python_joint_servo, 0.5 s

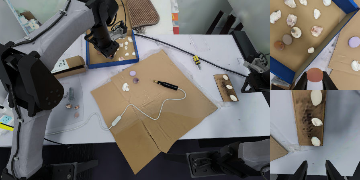R joints -36 100 74 -63 1 -36, 256 -494 90, 0 0 -100, 0 -100 0, 34. L joints -27 141 138 -77 0 19, 460 78 101, 15 -7 -99, -72 -69 -6, 27. Camera 61 7 564, 42 -6 -90, -7 -100 3
right.servo_j([-0.633, 1.744, 1.298, -1.108, 0.013, -0.627])
right.gripper.move(0.034)
left.servo_j([-0.469, 2.458, 2.416, -1.349, 0.005, 0.336])
left.gripper.move(0.027)

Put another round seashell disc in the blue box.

right.servo_j([-0.509, 1.685, 1.224, -1.097, 0.008, -0.600])
right.gripper.move(0.048)
left.servo_j([-0.367, 2.517, 2.407, -1.151, 0.013, 0.279])
left.gripper.move(0.024)
